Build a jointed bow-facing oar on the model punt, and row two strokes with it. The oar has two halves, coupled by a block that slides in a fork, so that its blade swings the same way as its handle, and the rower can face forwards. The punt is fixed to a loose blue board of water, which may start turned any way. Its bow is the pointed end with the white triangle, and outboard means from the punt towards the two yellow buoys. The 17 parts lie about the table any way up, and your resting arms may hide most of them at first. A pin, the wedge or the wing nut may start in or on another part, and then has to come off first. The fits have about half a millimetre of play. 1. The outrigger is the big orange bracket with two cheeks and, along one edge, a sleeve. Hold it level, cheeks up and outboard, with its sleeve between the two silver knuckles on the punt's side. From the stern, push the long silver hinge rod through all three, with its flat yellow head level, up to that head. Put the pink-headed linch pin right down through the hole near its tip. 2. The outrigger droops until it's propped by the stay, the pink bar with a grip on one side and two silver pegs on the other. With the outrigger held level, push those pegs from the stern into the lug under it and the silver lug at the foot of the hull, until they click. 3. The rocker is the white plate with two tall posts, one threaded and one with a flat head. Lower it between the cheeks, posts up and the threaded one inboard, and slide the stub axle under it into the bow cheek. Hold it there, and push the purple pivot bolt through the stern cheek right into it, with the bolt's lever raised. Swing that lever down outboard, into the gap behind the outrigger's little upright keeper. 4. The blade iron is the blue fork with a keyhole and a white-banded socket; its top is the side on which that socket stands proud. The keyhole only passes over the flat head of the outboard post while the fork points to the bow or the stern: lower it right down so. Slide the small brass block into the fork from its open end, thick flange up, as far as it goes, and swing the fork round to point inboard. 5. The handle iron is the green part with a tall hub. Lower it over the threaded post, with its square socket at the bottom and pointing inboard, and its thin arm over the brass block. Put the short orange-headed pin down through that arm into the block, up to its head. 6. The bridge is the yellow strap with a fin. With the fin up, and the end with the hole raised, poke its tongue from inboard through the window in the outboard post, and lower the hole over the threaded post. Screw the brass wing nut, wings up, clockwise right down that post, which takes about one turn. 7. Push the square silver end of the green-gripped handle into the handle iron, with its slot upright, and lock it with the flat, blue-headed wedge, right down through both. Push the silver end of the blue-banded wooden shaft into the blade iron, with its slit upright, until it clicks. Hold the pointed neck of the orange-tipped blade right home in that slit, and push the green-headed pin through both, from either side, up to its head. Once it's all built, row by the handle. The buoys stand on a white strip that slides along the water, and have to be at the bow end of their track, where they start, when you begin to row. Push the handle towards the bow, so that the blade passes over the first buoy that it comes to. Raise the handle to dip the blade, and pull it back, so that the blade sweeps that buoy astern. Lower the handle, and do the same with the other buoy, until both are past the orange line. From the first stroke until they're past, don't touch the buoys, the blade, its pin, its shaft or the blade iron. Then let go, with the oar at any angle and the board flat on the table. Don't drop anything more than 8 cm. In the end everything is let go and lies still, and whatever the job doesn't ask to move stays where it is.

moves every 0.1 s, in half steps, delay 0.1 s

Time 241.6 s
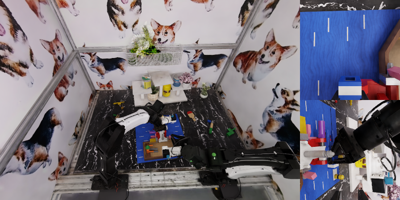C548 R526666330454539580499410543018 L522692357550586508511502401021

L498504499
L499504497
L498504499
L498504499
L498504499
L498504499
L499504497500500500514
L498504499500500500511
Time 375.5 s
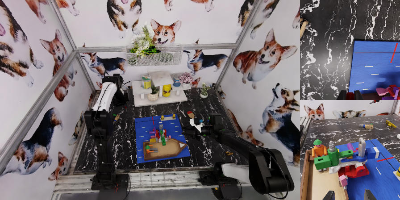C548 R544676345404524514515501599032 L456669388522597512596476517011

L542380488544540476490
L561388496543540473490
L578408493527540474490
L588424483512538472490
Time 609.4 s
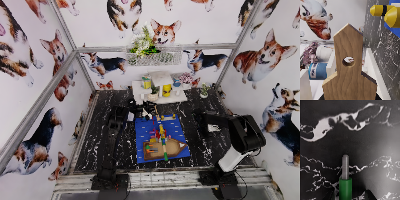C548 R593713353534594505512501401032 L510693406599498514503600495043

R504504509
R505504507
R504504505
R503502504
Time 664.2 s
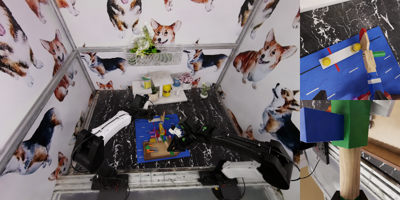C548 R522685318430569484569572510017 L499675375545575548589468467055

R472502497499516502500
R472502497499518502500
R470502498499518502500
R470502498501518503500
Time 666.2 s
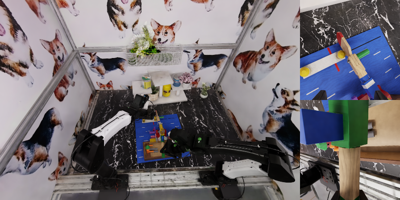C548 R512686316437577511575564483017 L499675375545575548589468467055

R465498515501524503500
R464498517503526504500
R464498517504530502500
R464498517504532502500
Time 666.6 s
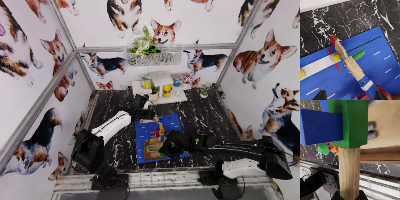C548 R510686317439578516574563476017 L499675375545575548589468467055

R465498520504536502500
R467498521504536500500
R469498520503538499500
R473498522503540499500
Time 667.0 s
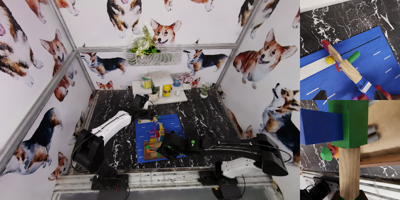C548 R507687317444579524572561467017 L499675375545575548589468467055

R474500520504540500500
R480500517504532500500
R485502515504524500500
R492502511504516502500
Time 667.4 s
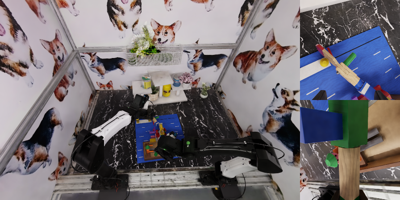C548 R505686318448580530569560460017 L499675375545575548589468467055

R492502511504514502500
R492502511504514502500
R492502511504514502500
R493502510504512502500
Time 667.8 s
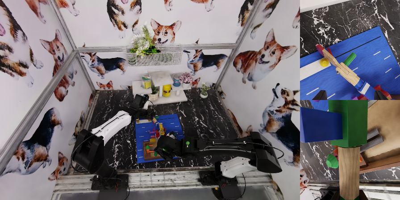C548 R505686319449580532568560459017 L499675375545575548589468467055

R493502510502510501500
R495500509501508503500
R495500509501506503500
R496500507
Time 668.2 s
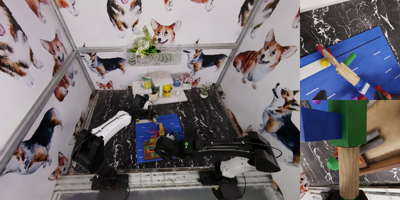C548 R505686319450580533568560458017 L499675375545575548589468467055

R496500507
R496500507
R497500505
R495500504
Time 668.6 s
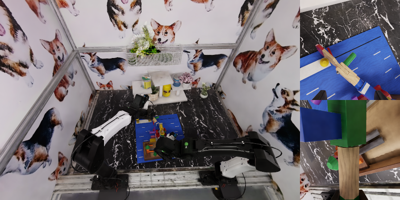C548 R504686319450580534567561458017 L499675375545575548589468467055

R496500503
R496500503
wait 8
R503504499506492505500
R507510495511484508500
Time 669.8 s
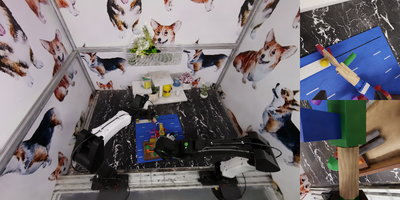C548 R504687319450579534567561457017 L499675375545575548589468467055

R512516490516478508500
R515520488521476504500
R514516491516480499500
R515516492520482497500
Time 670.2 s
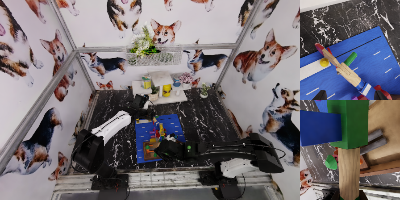C548 R505689318443574536564568464017 L499675375545575548589468467055

R516514490521484495500
R520516492523484491500
R520514492524486492500
R522514493523486491500
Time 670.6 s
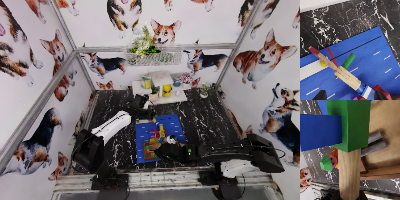C548 R505692318441570539563571469017 L499675375545575548589468467055

R522516493525486491500
R520512492521486491500
R519508494517486489500
R518504496514488487500
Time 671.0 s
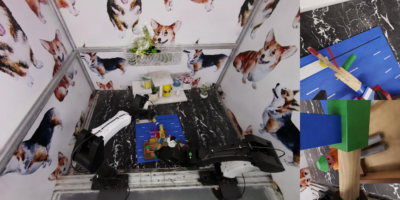C548 R505693317439567543562574474017 L499675375545575548589468467055

R519504494512488486500
R519504494512488486500
R519504494512488486500
R518504496511488488500
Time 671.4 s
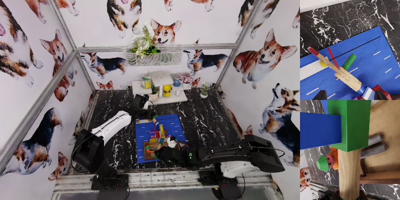C548 R505694317439567543564573475017 L499675375545575548589468467055

R515502497508490489500
R512498499506492492500
R506496501505496496500
hold
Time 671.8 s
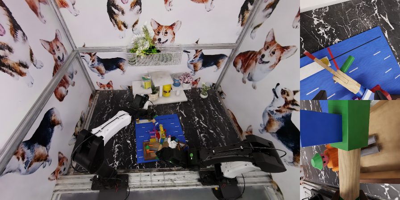C548 R507694317441568542568571480017 L499675375545575548589468467055

hold
hold
hold
hold
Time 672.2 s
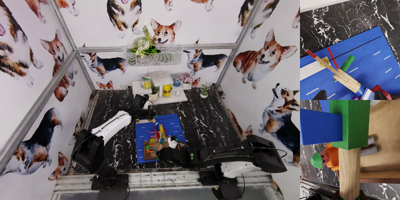C548 R508694317441569542568571481017 L499675375545575548589468467055

hold
R499498502499500502518
R499498502499500502518
R498502499497502501511
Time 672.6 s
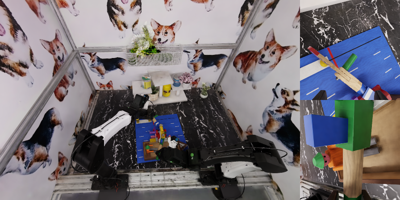C548 R507692317440567544567572483034 L499675375545575548589468467055

R500512496
R503514495495502497500
R502514496495502497500
R514500487495502497500
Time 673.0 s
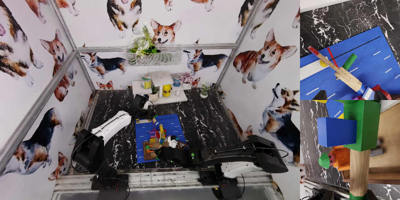C548 R507692317439566544567572483034 L499675375545575548589468467055

R525486479495500497500
R535472471
R541458469
R544458471
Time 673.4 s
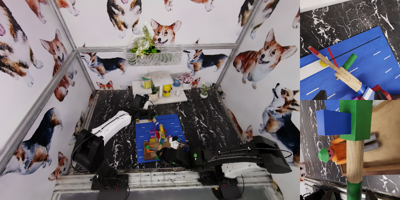C548 R510688314438566542566573482034 L499675375545575548589468467055

R546462472498502495500
R536476483499504493500
R527490492499504493500
R518502500499504493500
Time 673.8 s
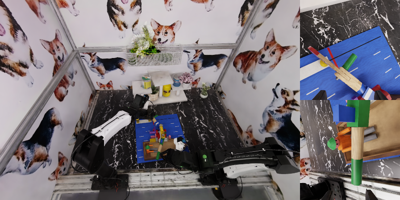C548 R514683310439567542566573482034 L499675375545575548589468467055

R513504500
R507500499
R507498499
R504496500
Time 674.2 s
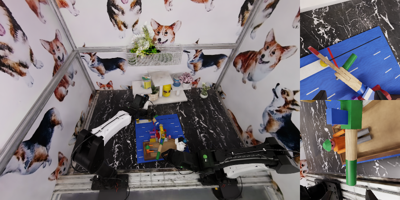C548 R516684311441568543568571481034 L499675375545575548589468467055

R501494498
R498494499
R498496499
hold
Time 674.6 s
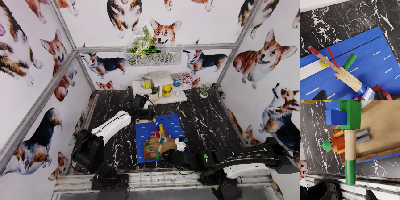C548 R516684310441568543568571481034 L499675375545575548589468467055

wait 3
R511482506504504497500
R519462512508508493500
R526442518512512490500
R534436522513514489500
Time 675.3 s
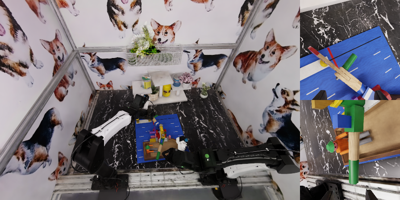C548 R517677311442567546567571481034 L499675375545575548589468467055

R546446524513516484500
R552452525513516480500
R552454525514516478500
R552452525514516478500
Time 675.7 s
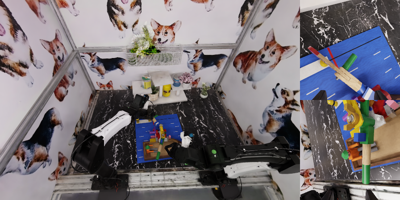C548 R521666315448566554568570481034 L499675375545575548589468467055

R541474517510512481500
R530496511507508483500
R521514507503504486500
R514516503504502488500
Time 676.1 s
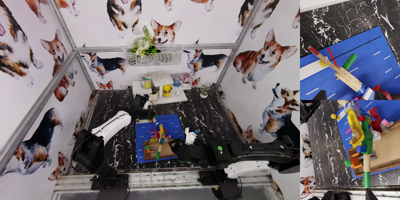C548 R525661317453566559571568480034 L499675375545575548589468467055

R508512502502502492500
R505512503501502494500
R504512502
R502508501
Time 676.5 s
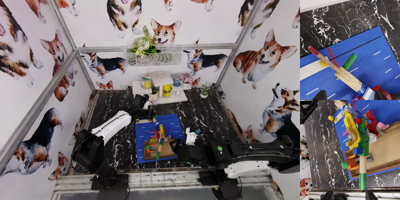C548 R526661317455566560572566480034 L499675375545575548589468467055

R502506501
R502504501
hold
hold
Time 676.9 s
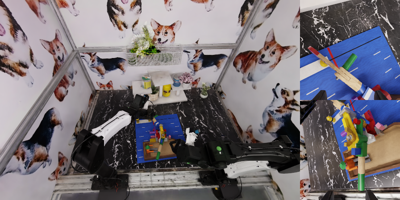C548 R526662317456567560573566480034 L499675375545575548589468467055

hold
hold
hold
hold
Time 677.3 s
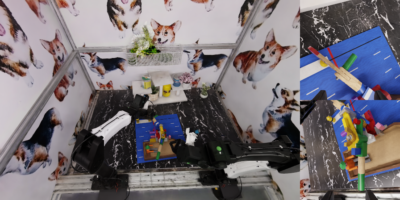C548 R526662317456567560573566480034 L499675375545575548589468467055

hold
hold
hold
hold
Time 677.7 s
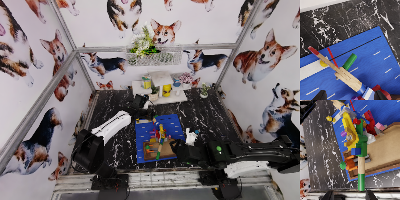C548 R526662317456567560573566480034 L499675375545575548589468467055

hold
hold
hold
hold
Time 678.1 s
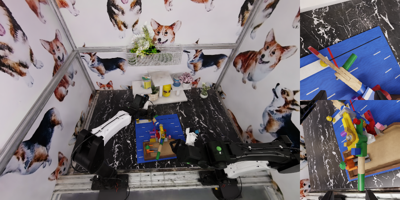C548 R526662317456567560573566480034 L499675375545575548589468467055

done
